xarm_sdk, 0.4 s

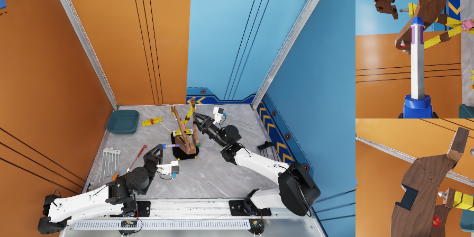R 343 -29 335, 67 70 23, 37 -5 -93, 30. L 193 136 291, 94 -33 -6, -4 5 -100, 22. Camera -129 51 876, 64 1 -76, 0 -100 -1
right.set_servo_cartesian([343.0, -28.9, 334.6, -76.3, -17.2, -47.9])
right.set_gripper_position(266)
left.set_servo_cartesian([192.7, 135.9, 291.3, -93.4, 2.1, -109.6])
left.set_gripper_position(195)

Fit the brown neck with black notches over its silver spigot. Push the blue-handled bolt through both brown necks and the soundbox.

right.set_servo_cartesian([338.9, -34.3, 336.8, -73.9, -16.5, -49.5])
right.set_gripper_position(0)
left.set_servo_cartesian([181.3, 138.1, 283.7, -88.9, -2.2, -109.9])
left.set_gripper_position(0)
